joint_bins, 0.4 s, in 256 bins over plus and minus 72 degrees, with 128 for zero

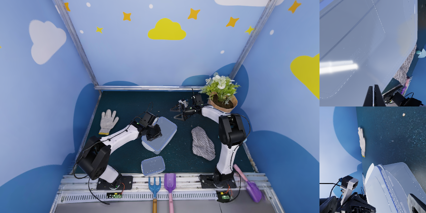R joints 17 114 77 -18 -63 38, 407 -61 135, 8 92 -38, -3 -38 -92, 90. L joints -36 86 54 -23 23 -55, 256 36 102, 17 -60 -78, 24 -75 62, 0. Camera -136 69 885, 63 -3 -78, -2 -100 3

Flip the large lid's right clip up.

132 126 107 157 132 143 255 128 129 127 122 127 128 0
